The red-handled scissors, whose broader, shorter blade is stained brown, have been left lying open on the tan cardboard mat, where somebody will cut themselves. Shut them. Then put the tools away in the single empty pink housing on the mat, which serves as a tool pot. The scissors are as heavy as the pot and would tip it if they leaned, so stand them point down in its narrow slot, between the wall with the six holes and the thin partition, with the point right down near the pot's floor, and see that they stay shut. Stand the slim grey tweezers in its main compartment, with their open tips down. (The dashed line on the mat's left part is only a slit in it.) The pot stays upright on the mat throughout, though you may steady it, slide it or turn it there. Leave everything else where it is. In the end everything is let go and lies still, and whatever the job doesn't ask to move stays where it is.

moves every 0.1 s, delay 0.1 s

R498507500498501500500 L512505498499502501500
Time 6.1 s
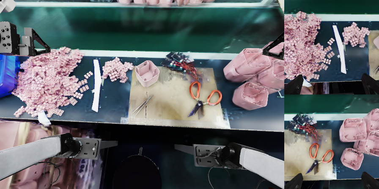C568 R589563307503587548600500495095 L413565316505589546600498493095

R496515500497503501500 L524510496497504503500
R492526500494505502500 L542517492495507505489
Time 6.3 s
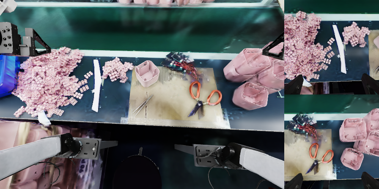C568 R589564307503588548600500494095 L415566315505590544600499492095

R490531500493507502500 L550519490495508507489
R489531500494508502500 L552520489496507508487
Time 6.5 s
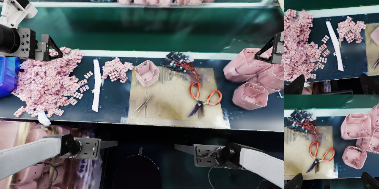C568 R587570307502590543600501493095 L424570314507592540599500483087

R490531500494509502500 L550521490496504508492
R491531501494510502500 L549521492496503508489
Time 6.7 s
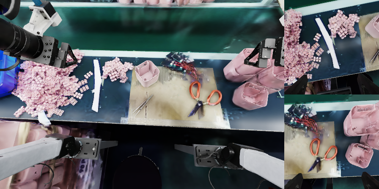C568 R585576307502592538600502491095 L435574312507593536597503474079

R491530501494510501500 L549523494496503508492
R491532502494510501500 L550526495495503509489
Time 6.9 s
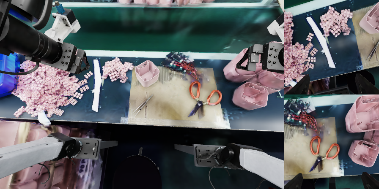C568 R583581306502594534599502487095 L444577309505594533595506468072

R491534502493510501500 L551527494495503509493
R491537502492511502495 L551526494495503509489
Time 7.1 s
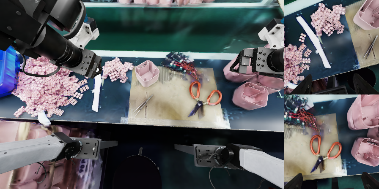C568 R580588306503595530598503483095 L456583307502596527592509461064

R491537502492511502495 L552523495496504509492
R491537502492510502500 L553519496497504508489
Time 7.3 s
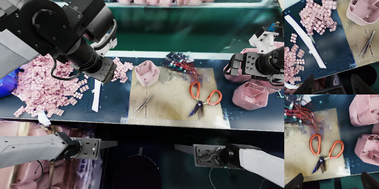C568 R579594306503597525598503478090 L466589306498597522589512456057

R491536502492510502500 L554518495497505507493
R490536502492510501500 L553519493496506508489
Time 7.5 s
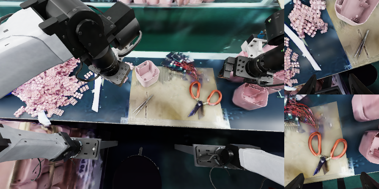C568 R577599306502598521597503475090 L474591305497598521587513452052

R490537501491510501500 L552520492495507509492
R490537500491510501500 L552521491494507510489
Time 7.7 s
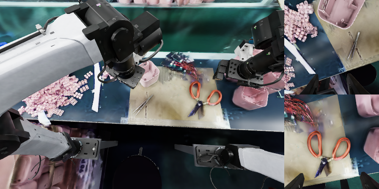C568 R575606307502599516595503470090 L487596304495598518583515446043

R490537500491510502500 L550523489493508510492
R489537499491510502500 L542531489493507510486
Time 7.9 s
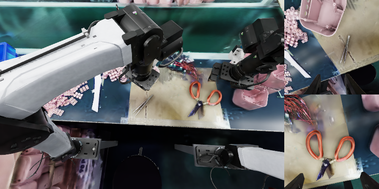C568 R574610307502599512594502467090 L495599304493598517580516442038

R488538499491509502500 L534539489493507510490
R489533499492508502495 L514542492494504509489
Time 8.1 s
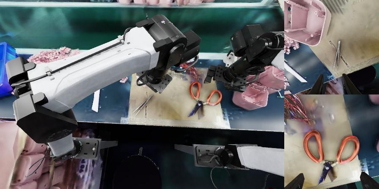C568 R572618308502600507593501462090 L505606302490598514575517437027

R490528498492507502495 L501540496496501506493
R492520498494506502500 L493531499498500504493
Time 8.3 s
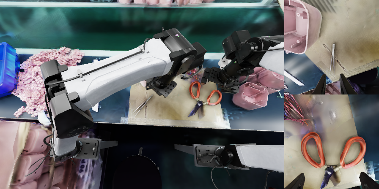C568 R571622308502600504592500460087 L507612301487598512574518435022

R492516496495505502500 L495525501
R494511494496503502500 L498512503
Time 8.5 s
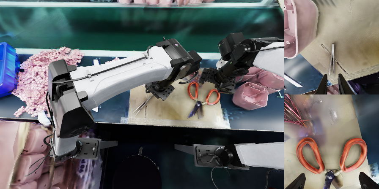C568 R570625309501600503590500457086 L506618301484598511573519435018

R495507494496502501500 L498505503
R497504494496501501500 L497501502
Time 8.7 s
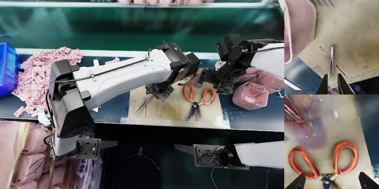C568 R570626309501600503590500456086 L506620301485598511574518435017

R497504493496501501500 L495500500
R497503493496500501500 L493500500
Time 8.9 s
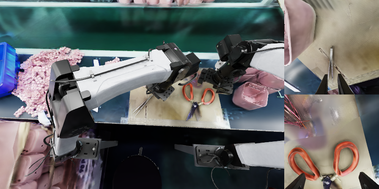C568 R570626309501600503590501456086 L507620301486598512574518435017

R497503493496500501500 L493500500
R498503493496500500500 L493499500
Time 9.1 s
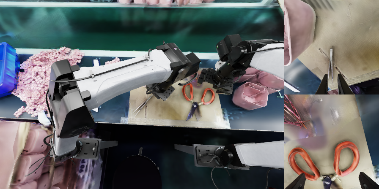C568 R570626309500600502590501456086 L507620301486598512574518435017

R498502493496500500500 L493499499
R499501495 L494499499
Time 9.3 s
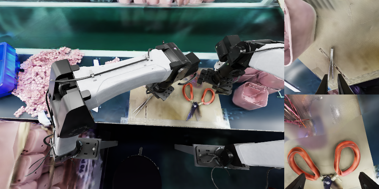C568 R569627308500600501590500456086 L506620302486598512574518435017

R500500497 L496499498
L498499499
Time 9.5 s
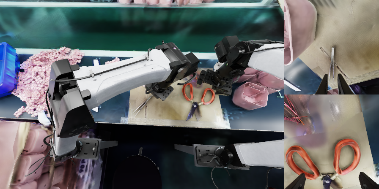C568 R569627307500600499590500456086 L506620301485598511574519435017

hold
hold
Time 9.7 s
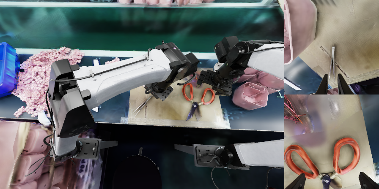C568 R569627307500600498590499456086 L505620301484598511574519435017

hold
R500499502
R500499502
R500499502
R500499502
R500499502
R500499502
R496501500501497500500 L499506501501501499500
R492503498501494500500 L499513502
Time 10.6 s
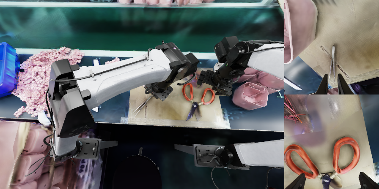C568 R569627307500600498590499456086 L505620301484598511573519435017

R486507495501488500500 L498522503501503499500
R482511492501484500500 L501525506501504497500
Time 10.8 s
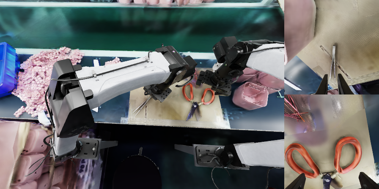C568 R567627307500600498591499458086 L504623300482598510573520434017

R486515491500486500500 L502527508502504496500
R492515493501490500500 L504524509502504496500
